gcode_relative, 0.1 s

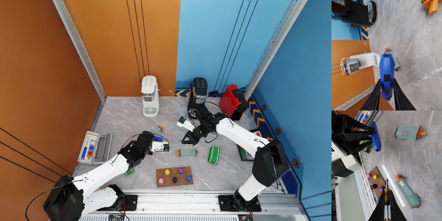R 264 -34 157, -9 66 -75, 76 -44 -48, 10. L 292 139 137, 76 -22 -62, -61 9 -78, 25. Camera -123 59 877, 64 1 -76, 1 -100 0

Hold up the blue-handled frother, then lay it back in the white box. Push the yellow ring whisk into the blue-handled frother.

T1 G91 G1 X0.8 Y1.5 Z0.3 A0.0 B0.0 C0.0 S0.0
T2 G91 G1 X0.7 Y-2.4 Z0.8 A0.5 B-0.6 C-1.0 S0.0
